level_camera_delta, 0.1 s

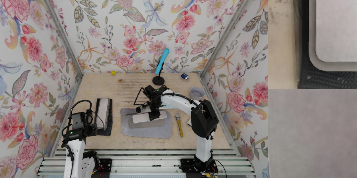R 106 783 408, -17 98 -6, -15 4 99, 57. L -263 757 310, -2 87 50, 100 0 3, 38. Camera 863, 0 77 64, 100 1 0

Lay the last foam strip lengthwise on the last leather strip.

R476526486503510501496 L500500500500500500499
